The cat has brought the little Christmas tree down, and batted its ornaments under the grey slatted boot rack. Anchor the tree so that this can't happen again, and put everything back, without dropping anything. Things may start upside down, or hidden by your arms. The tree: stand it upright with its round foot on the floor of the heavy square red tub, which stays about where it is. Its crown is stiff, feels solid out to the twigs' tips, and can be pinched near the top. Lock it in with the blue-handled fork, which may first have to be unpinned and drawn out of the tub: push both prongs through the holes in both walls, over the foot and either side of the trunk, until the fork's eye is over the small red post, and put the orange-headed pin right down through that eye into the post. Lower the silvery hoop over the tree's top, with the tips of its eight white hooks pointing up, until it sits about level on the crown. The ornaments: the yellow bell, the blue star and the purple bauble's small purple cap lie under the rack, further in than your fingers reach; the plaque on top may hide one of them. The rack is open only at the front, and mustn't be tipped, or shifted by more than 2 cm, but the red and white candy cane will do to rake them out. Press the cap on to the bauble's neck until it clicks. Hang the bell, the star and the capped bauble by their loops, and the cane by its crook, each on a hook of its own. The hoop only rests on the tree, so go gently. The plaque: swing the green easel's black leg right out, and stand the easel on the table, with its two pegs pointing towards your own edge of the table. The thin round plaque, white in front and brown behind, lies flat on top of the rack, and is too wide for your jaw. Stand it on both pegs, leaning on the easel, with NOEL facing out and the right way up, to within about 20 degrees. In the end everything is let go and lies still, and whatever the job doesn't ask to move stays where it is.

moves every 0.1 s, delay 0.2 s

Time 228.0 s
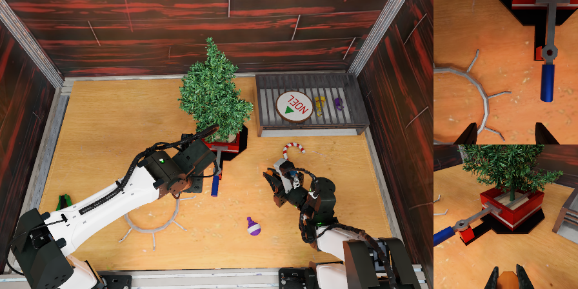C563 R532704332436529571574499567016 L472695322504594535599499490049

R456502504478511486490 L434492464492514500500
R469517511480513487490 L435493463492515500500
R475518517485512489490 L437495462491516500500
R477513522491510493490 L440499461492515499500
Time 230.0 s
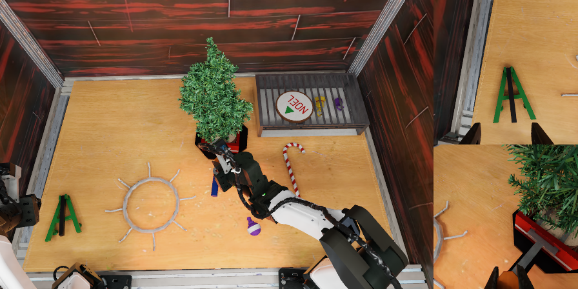C563 R497703341446553565577500564016 L377681301484584552598509515042

L522506508505509490500
L523506508505509490500
L523505508505509490500
L523506508505509490500
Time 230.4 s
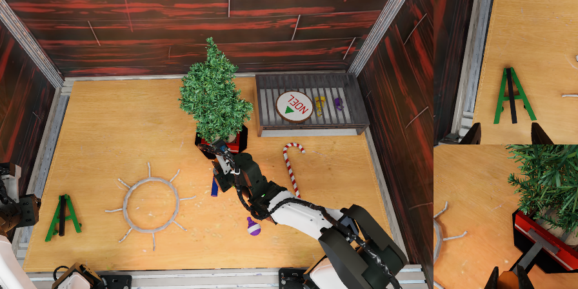C563 R496703341446553566577500563016 L377681302484584552599509514042

L523506508505508490500
L523505508505508490500
L523506508505508490500
L523506508505508490500
L523506508505508490500
L522507508505508490500
L522507508504508490500
L523507508504508490500
L523506508505508490500
L523506508505508490500
L522506508505508490500
L523507508504508490500
L523507508504508490500
L523506508504508490500
L522506507504508490500
L522506507505508490500
L523506507505508490500
L523506508505508490500
R500502501 L523506508504508490500
R499503502 L523507508504508490500
R499504502 L523506508504508490500
R499503503 L522506507504508490500
R499501503 L522506507504508490500
R499499503 L523506507505508490500
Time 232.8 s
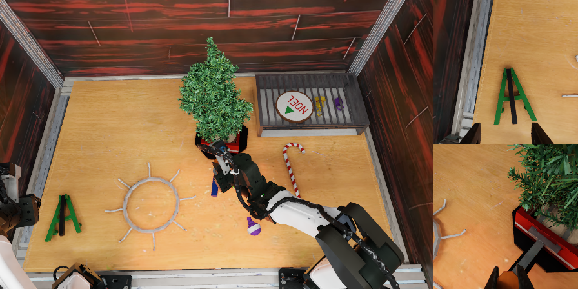C563 R496705341447554565577500563016 L377681302484584553599509514042

R499498503 L523505507505508490500
R499497502 L523506508505508490500
R500497502 L523506508504508490500
R500497502 L523506508504508490500
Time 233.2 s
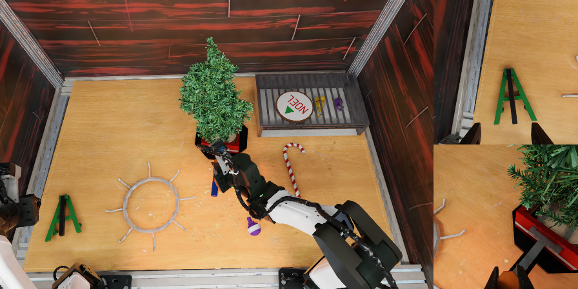C563 R496706341447554565577500563016 L377681302484584553599509514042

R500497502 L523506508505508490500
R500497502 L523506507505508490500
R500497502 L523506507505508490500
R500498502 L523507508504508490500
R500498501 L523507508504508490500
L523507508504508490500
L522506507504508490500
L522507507504508490500
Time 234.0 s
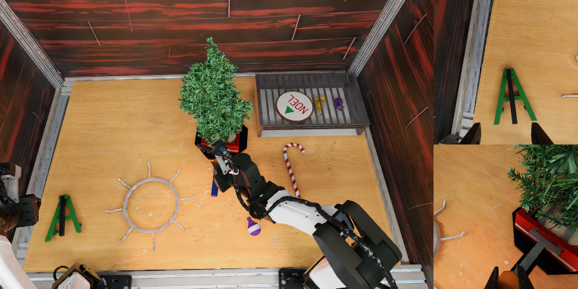C563 R496705341446553566577500563016 L377681302484584553599509514042

L520505507504507491500
L520504507504507491500
L519504507504507491500
L519504507504507491500
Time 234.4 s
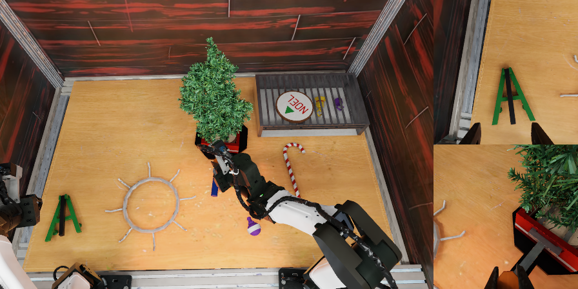C563 R496705341446553566577500563016 L377682302486584553599508514042

L519503506504507492500
L519503506505507492500
L519503506504507492500
L519504507504507491500
L519504507504507492500
L519503506504507492500
L519503506504507492500
L518503506504507492500
L519503506504507492500
R499501500 L519503507504507492500
R500503500 L519503507504507492500
R500506500499500499490 L518503506504507492500
R501511499498500498490 L518503506504507492500
R501513499497500497490 L518503506504507492500
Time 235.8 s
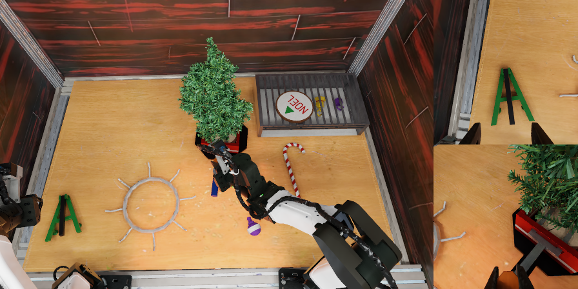C563 R496705342446552566577500563016 L378682302486584553599508513042

R501513499497500497490 L519503507504507492500
R501510499498500498490 L519503507504507492500
R501508499 L519503507504507492500
R501507499 L518503506504507492500
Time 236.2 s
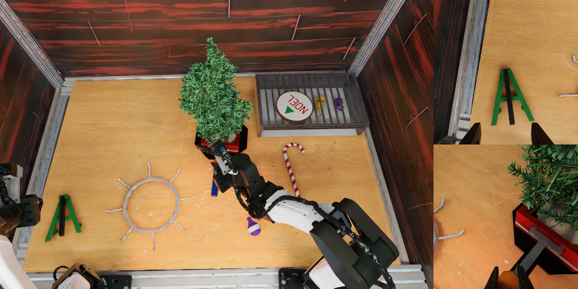C563 R496707342447554565577500563016 L378682302486584553599508513042

R501507499 L518503506504507492500
R501506499 L517502505504506493500
R501506499 L516502505504505493500
R501506499 L515502505503505493500
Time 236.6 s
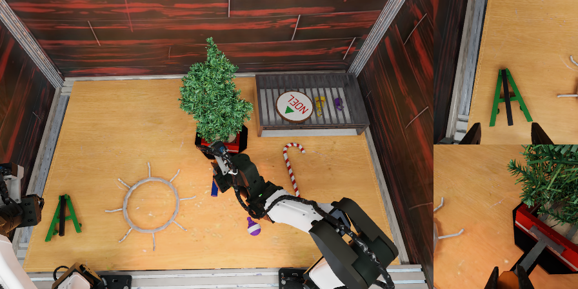C563 R496707342447554565577500563016 L378682302488583554599506512042

R501506499 L515502505503505493500
R501506499 L514502505503505494500
R501506499 L515501505503505494500
R501506499 L515501505503505494500
R501506499 L514501505503505494500
R501504500 L514501505503505494500
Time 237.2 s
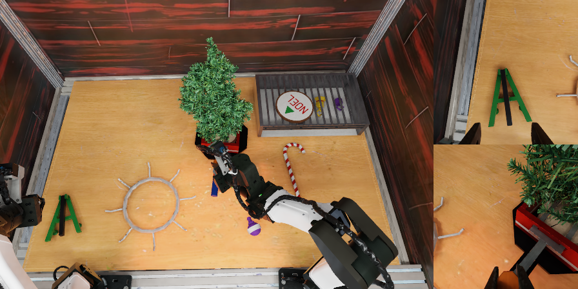C563 R496708342447554565577500563016 L379683302489584554599506512042

R501502500 L514502504503505493500
L514502504503505494500
L514501505503505494500
L514501505503505494500
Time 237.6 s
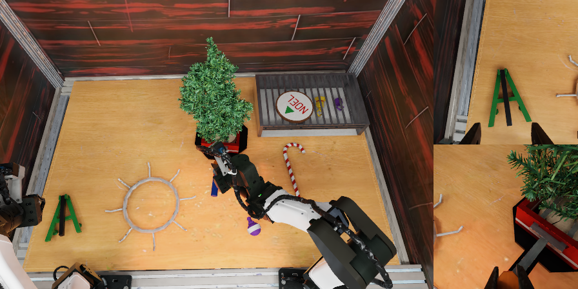C563 R496709341447555565577500563016 L379683303489583554599506512042

L513502504503505493500
L514501504503505494500
L514501505503505494500
L514501505503505494500
L513501504503504494500
L513501504503505494500
L514501504503505494500
L514501504503505494500
L514501504503505494500
L514501504503505494500
R500503500 L514501505503505494500
R500506500 L514501505503505494500
R500511501501500501490 L513501504503504494500
R500515502 L513501504503504494500
R500513502503500502490 L513501504503505494500
R499509503503500503490 L513502504503505494500
R499503503503500503490 L514502504503505494500
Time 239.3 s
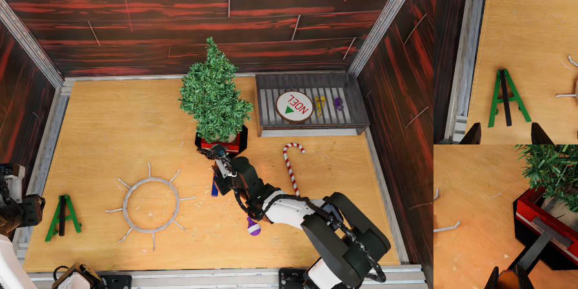C563 R496713341447556564577500563016 L379683303489583554599506512042

R499501503502500502490 L514501505503505494500
R500501503 L514502505503505494500
R500501503 L514502504503505493500
R500501502 L513501504503504494500
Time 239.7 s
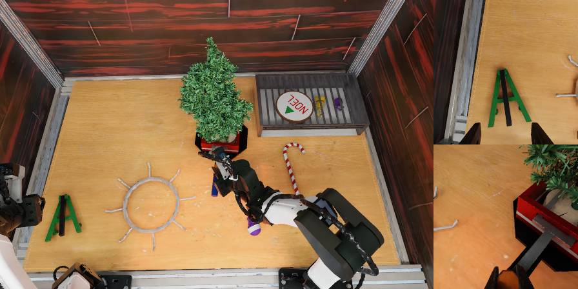C563 R496715341446553565577499564016 L379683303489583554599506512042

R500501503 L514501504503505494500
R500501502 L514501505503505494500
R500501502 L514502504503505494500
R500501503 L513502504503505494500
R500501503 L513501504503504494500
R500501503 L514502505503505494500
R500501502 L514502505503505494500
R500501502 L513502504503505494500
R500501503 L513502504503505494500
R500501503 L513502504503505494500
R500501502 L514502505503505494500
R500501502 L514502505503505494500
R500501503 L514502505503505494500
R500501503 L513502504503504494500
R500501502 L513502504503504494500
R500501503 L512501504503504494500
R500501503 L511500504503504495500
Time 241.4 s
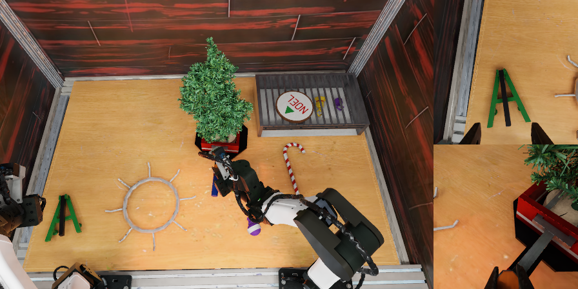C563 R496715341446553565577499564016 L379683303490583554599505511042

R500501502 L511500504503504495500
R500501503 L511500503502504495500
R500501502 L510500503502504495500
R500501502 L510500503502503495500
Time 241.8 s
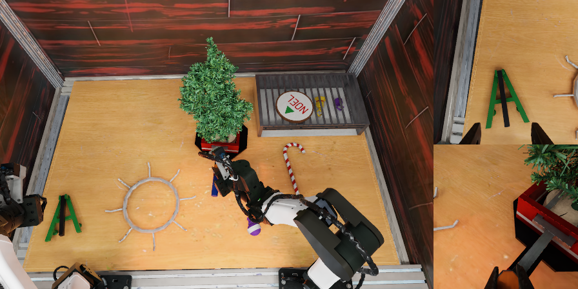C563 R496715341446553565577499564016 L380683303491583555599504511042

R500501502 L511500503503503495500
R500501503501500501525 L511499503503504496500
R500501503501500501525 L510500503502504496500
R500501502500500501520 L510500503502504495500
L510500503502503495500
L510500503502503496500
L511499503503503496500
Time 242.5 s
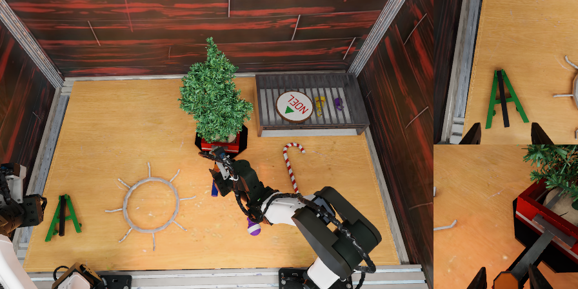C563 R496716341446553566577499564039 L380683303491583555599504511042

L510500503502503496500
L510501503502503495500
R503496497 L510500503502503495500
R505493493 L509500503502503496500
R512486484 L510500503502503496500
R518479477 L510500503502503496500
R516478471 L510500503502503495500
R511482467500499500500 L509500502502503495500
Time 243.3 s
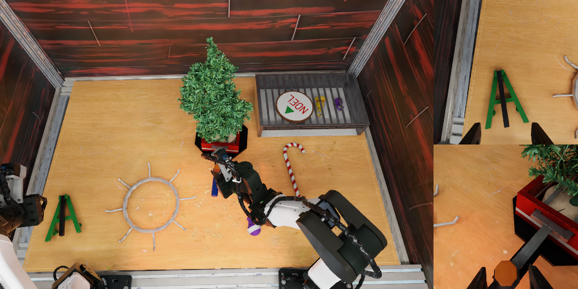C563 R498714339446553565577500564039 L380683303491583555599504510042

R491496459499496500500 L509500502502503496500
R472508450499493500500 L510500503502503496500
R460514447499492501493 L510500503502503496500
R458511451501493502493 L509500503502503495500
